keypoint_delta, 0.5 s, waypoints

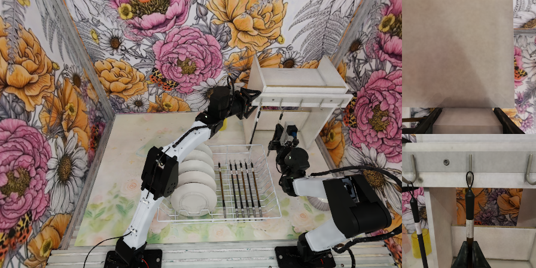R 312 628 567, -2 -17 98, 100 -1 2, 6. L 215 536 634, 89 1 45, 1 -100 2, 59. Camera 868, -1 76 65, 100 1 0

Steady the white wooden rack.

R500501500506503501493503501 L500500500500512500500488500
